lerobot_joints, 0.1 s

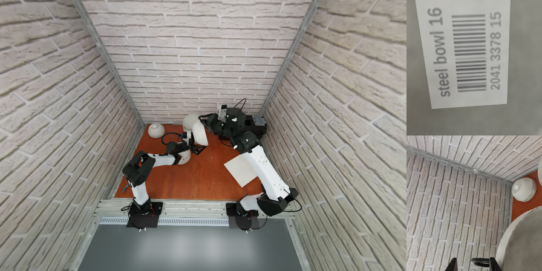R joints 33 80 103 -33 -18 66, 320 -43 483, 62 77 -17, 17 -34 -92, 27. L joints -34 108 55 83 44 -23, 319 -53 314, 12 -92 38, -99 -13 0, 93. Camera -112 -50 877, 64 0 -77, 1 -100 1
{"right_j1.pos": 33.0, "right_j2.pos": 80.1, "right_j3.pos": 103.2, "right_j4.pos": -33.1, "right_j5.pos": -18.3, "right_j6.pos": 65.8, "right_grip.pos": 29, "left_j1.pos": -34.1, "left_j2.pos": 107.6, "left_j3.pos": 55.5, "left_j4.pos": 83.5, "left_j5.pos": 43.7, "left_j6.pos": -22.7, "left_grip.pos": 100}

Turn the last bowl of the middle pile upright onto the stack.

{"right_j1.pos": 32.8, "right_j2.pos": 80.0, "right_j3.pos": 109.1, "right_j4.pos": -39.3, "right_j5.pos": -16.6, "right_j6.pos": 60.7, "right_grip.pos": 30, "left_j1.pos": -37.5, "left_j2.pos": 112.4, "left_j3.pos": 57.5, "left_j4.pos": 82.0, "left_j5.pos": 40.6, "left_j6.pos": -22.2, "left_grip.pos": 100}
